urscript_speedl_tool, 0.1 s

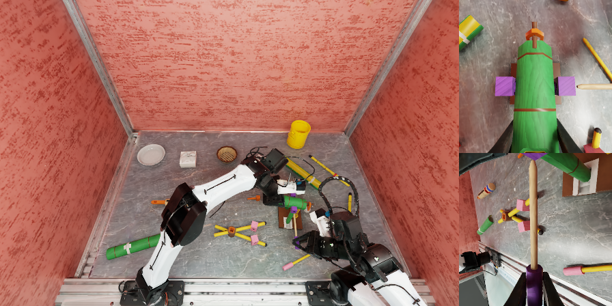R 230 761 242, -65 69 32, 71 70 -8, 14. L 197 756 394, 54 84 -5, -9 0 -100, 38. Camera 883, 1 77 63, 100 -1 0

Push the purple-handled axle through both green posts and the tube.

speedl(in_tool([-0.009, 0.003, -0.018, -0.05, -0.07, 0.09]), a=5) # right
rq_move(255) # right
speedl(in_tool([0.000, 0.000, 0.000, 0.00, 0.00, 0.00]), a=5) # left
rq_move(255) # left
